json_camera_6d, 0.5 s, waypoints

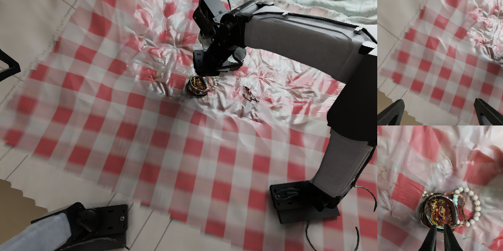R 47 -177 576, -24 11 96, 96 -11 26, 11. L -331 -90 270, -9 -17 98, 99 -11 7, 92. Camera 554, 4 -33 -94
{"right": {"position": [0.047, -0.177, 0.576], "rotation": [-0.136, -0.987, 0.082, 0.960, -0.111, 0.256], "gripper": 0.011}, "left": {"position": [-0.331, -0.090, 0.270], "rotation": [-0.099, -0.979, -0.176, 0.991, -0.113, 0.071], "gripper": 0.092}}

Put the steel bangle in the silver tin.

{"right": {"position": [0.018, -0.181, 0.579], "rotation": [-0.017, -0.994, 0.109, 0.972, 0.009, 0.234], "gripper": 0.011}, "left": {"position": [-0.331, -0.090, 0.270], "rotation": [-0.099, -0.979, -0.177, 0.991, -0.113, 0.070], "gripper": 0.092}}
